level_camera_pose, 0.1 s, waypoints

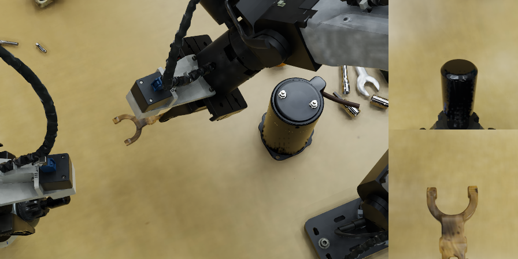R -35 677 301, -66 73 -18, -47 -21 86, 16. L -196 679 174, 40 92 0, 12 -5 -99, 44. Camera 758, 0 93 38, 100 0 0
R491669325434573482453479586016 L451670293540592500512495401044

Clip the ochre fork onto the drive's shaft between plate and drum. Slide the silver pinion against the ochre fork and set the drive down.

R489665317436569466431470566000 L464663290569572495487507401000
